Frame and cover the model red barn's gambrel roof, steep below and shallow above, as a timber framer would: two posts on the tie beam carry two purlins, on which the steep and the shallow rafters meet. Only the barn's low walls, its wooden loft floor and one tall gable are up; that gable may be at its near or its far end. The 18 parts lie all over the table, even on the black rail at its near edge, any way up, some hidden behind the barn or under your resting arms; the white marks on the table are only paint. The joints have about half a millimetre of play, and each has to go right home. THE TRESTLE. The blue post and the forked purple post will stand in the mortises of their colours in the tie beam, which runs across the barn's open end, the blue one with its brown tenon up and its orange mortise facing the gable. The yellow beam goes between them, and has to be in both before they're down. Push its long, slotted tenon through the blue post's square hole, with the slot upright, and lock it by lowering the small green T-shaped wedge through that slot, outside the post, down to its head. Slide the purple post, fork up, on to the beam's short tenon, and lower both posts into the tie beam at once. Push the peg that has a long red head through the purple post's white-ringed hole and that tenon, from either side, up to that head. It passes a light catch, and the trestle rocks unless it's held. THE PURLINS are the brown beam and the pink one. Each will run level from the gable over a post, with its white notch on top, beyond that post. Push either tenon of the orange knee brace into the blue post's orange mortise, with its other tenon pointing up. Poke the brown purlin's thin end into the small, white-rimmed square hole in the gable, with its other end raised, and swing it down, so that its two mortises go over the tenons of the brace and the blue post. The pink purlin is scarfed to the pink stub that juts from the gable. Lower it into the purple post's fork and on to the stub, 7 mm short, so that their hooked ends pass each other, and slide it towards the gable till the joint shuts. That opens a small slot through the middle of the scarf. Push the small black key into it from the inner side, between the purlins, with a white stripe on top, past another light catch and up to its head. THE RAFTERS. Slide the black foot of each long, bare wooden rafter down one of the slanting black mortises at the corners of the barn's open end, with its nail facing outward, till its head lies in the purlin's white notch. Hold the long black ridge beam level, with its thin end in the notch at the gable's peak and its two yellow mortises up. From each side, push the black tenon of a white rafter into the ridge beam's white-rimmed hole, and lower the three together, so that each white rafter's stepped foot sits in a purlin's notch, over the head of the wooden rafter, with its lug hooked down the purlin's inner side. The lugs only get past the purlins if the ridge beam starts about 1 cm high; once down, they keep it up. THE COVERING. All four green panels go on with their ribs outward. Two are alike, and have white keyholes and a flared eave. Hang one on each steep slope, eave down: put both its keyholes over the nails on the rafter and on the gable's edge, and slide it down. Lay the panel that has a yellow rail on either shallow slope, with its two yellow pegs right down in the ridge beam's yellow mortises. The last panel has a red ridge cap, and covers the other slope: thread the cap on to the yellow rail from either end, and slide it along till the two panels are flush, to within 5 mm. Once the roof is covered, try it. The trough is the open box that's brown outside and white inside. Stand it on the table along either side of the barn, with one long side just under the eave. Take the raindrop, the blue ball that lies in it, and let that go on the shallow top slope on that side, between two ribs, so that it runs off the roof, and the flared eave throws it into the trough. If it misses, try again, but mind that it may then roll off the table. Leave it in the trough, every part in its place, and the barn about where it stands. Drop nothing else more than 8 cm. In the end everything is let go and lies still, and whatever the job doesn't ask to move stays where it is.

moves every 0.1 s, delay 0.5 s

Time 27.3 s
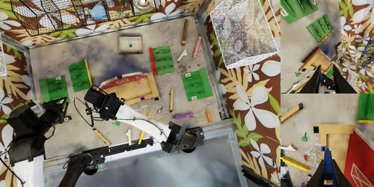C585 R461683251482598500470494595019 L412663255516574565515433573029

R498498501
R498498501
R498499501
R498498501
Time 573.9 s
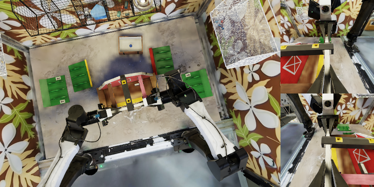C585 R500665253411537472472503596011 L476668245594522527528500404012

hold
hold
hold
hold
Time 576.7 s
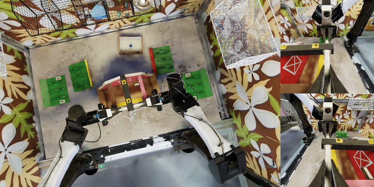C585 R499666252406521473473501596011 L476668245594522527528500404012

R500504501 L500505501
R500505501 L500507500
R500506501 L500507500
R500507501 L499508500
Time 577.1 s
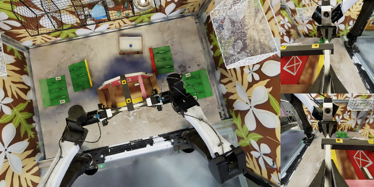C585 R499666252406520473473501596011 L476667245594521527527501404012

R500507501 L499509500
R500507501 L499508500
R500506501 L500508499
R499506501 L500508499
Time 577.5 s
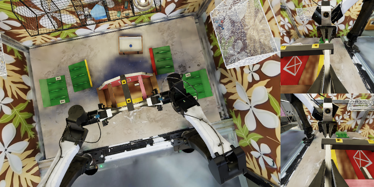C585 R499666252406520473473500596011 L476667245594521527527502404012

R499506501 L499508499
R499506500 L499508499
R499505500 L499506499
R500503501 L500504499
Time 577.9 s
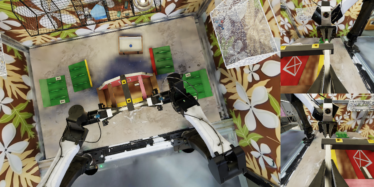C585 R500666253406519473473500596011 L476667245594521527527502404012

R500502501 L500503499
R500502501 L500502499
L500502499
L500502499
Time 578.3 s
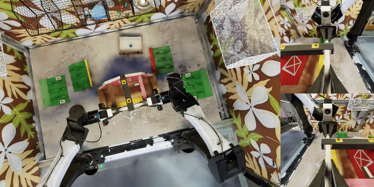C585 R500667253406519473472501596011 L476669245594521527527501404012

hold
hold
hold
hold
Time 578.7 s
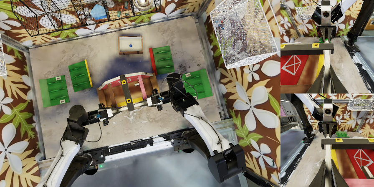C585 R500667253406520473472501596011 L476669245594521527528501404012

R499501500 L499502499
R498502499501500499490 L499502499499500499490
R498502499 L499503499
R499502500 L500502499
R499502500 L500502499
R499502500 L500502499
R499502500 L500502500
R499503500 L500503499
R499502500 L500502499
R499502500 L500502499
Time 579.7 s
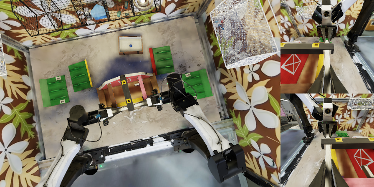C585 R499668253406520473473501596011 L476670245594521528528501404012

R499502500 L500502500
R499502500 L500502500
R499502500 L499502499
R499502500 L499502499
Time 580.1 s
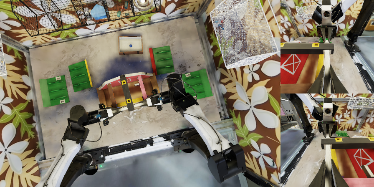C585 R500668253406521473473500596011 L476670245594521527528501404012

L499502499
L499502499
L499502500
L499502500
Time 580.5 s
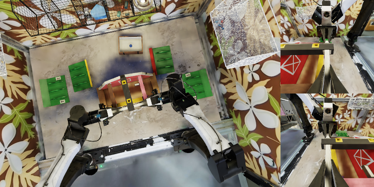C585 R499669253406521473473500596011 L476670245594521527528501404012

L500502500
L500502500
L500502500
L500502500
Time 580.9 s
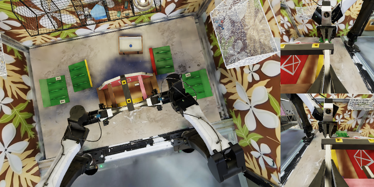C585 R499669252406520473472500596011 L476670245594520527527501404012

L500502500
L500502500
R500501500 L500501500
hold
R500500500499500499515 L500500500499500500515
R500500500499500499515 L500500500499500500515
R500500500499500499512 L500500500499500500512
R501497499 L500498501
R501497499 L499498501
R500497499 L500498501
R500497499 L500498501
R500497499 L500498501
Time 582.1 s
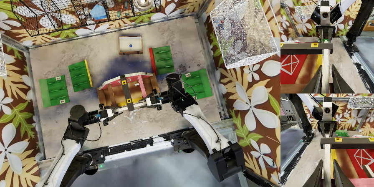C585 R499669253406521473473500596024 L476671245594520526526499404025

R500497500 L500498501
R500497500 L500498501
R500497500 L500498501
R500497500 L500498501
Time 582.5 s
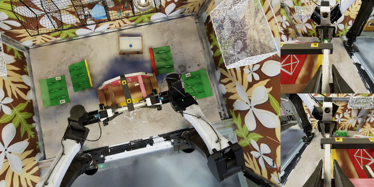C585 R499669253406521473473500596024 L476671245594520526526499404025

R500497500 L500498501
R500497500
R500497500
R500497500
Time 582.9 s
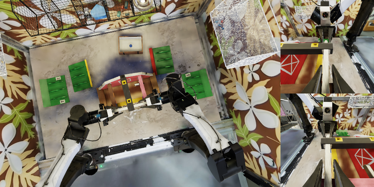C585 R499669252406521473473502596024 L476671245594520526526499404025

R500497500
R500498500 L500498501
R500498500
R500498500
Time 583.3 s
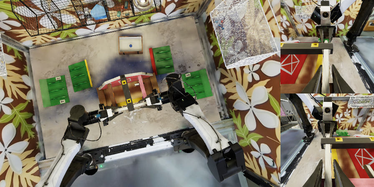C585 R499669252406521473473502596024 L476671245594521526527499404025

R500498500
R500498500
R500498500
R500498500
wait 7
R501497501500500501522 L500496500501500500521
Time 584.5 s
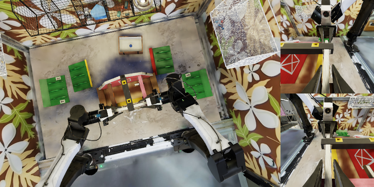C585 R499669252406521473473501596024 L476671245594521526527499404025

R502495501500501500522 L499494500501500500521
R505493502500501500511 L496492498501500500511
R508491503 L493489497
R514492504 L488487495
R519495503 L485484493504502499500
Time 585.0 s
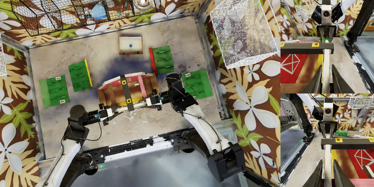C585 R499669252406521473472501596030 L476671245594521527528499404030

R523497501497500499500 L482482490505504499500
R526500499495499499500 L481482487505505499500
R529503498493499498500 L479483485505506499500
R531503496492499498500 L478484483505507498500
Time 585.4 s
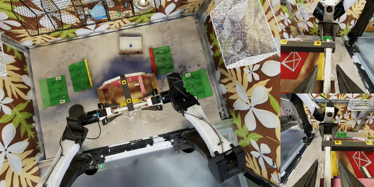C585 R500666253406520473473498596046 L474671246593523529530496405045

R527503492494499492500 L479487480501500497500
R522502490496499486500 L481489477498493496500
R519504490498498479500 L483490474496488495500
R519507494499499474500 L482495477493484495500
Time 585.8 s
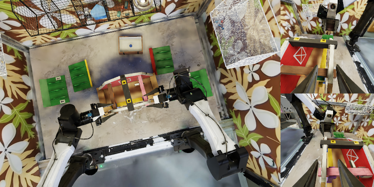C585 R507662257405521476474494596046 L466668246592524532534496406045

R522509496499500471489 L480499483490481495490
R525511497499501470489 L479502486488479495490
R528514498498502469494 L479504487487478495494
R531517499497503468500 L479505488487477495500
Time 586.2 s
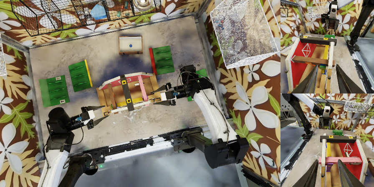C585 R514661260406526477475494597046 L458665242590523538540496408045

R534519500498503468500 L478507489487477495500
R536520501498503468500 L477509490486477495500
R539523501498503468500 L476511491485477495500
R541524502498503468500 L476513492485477495500
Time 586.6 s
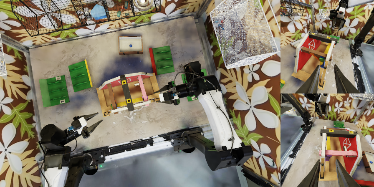C585 R517660261414548480473492596036 L451663236581523555558489419036

R545528504499503468500 L476513493486476496500
R548529505499503468500 L475512494487476496500
R551532507499503468500 L475509496488476496500
R552533508499503469500 L475507497489477496500
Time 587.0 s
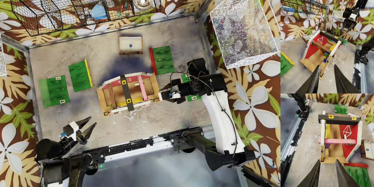C585 R524662264429569486473492596036 L444661232566526571575480437036

R541527506498502476500 L482502499493483498500
R541529506498502477500 L482498500495484498500
R543533506498501476500 L482497501496483499500
R540532504497501478500 L484496501497485499500
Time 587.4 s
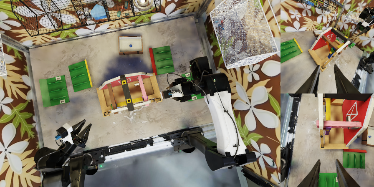C585 R534667267449586492474493596036 L437664230548534581587469461036

R543535504497501478500 L483496502498485499500
R545536505498500477500 L483496503497484499500
R544535504498500478500 L484495504498485499500
R546536506498500478500 L484495505498485499500
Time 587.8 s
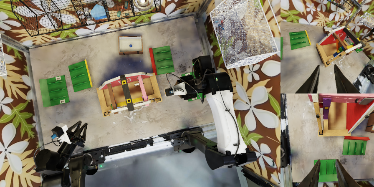C585 R544672272468595499476493597036 L431668229533542585591463483036

R547536507498500477500 L482497507497484499500
R547536506498500478500 L483498507497484499500
R548536506498500477500 L483498508497484499500
R549535507498500477500 L482497509497483500500
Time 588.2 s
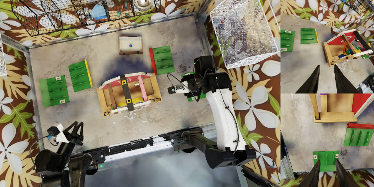C585 R553679275484599503476493597036 L425669229519548586592461502036

R548534507498500477500 L481497510498484500500
R543538505497500480500 L479498512497481499500
R538542502497500483500 L476500514497479499500
R528533498496499488500 L474500518496477499500
